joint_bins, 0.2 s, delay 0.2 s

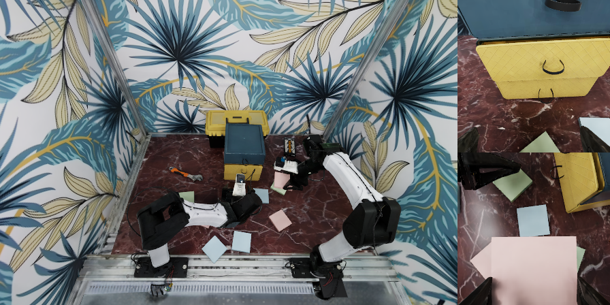R joints 6 90 82 -73 -26 -71, 299 -199 180, 9 46 -89, 98 -20 -1, 74. L joints -64 100 52 5 -55 -35, 299 4 115, 91 -3 -40, -5 -100 -4, 92. Camera -131 63 877, 64 -2 -77, 0 -100 2

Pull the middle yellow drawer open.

128 128 128 128 128 128 154 128 127 126 129 129 129 254
